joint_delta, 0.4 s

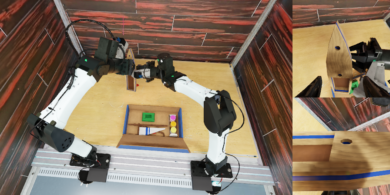R joints 35 113 90 4 -27 -71, 432 99 253, 42 86 -30, 54 3 84, 20. L joints -24 83 94 -51 2 -12, 370 138 339, 68 -34 -65, -30 -94 18, 65. Camera -159 16 883, 55 3 -84, 7 -100 1

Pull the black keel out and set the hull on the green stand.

R500499501503496502486 L504501507527494498501
